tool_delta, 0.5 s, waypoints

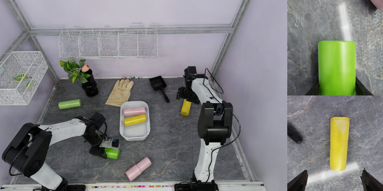R 250 757 584, 9 96 28, 95 0 -32, 80. L -197 851 308, 38 90 -22, -16 -17 -97, 44. Camera 871, 0 77 63, 100 1 0

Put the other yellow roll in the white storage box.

R500500500500500500501 L553494413507499499457
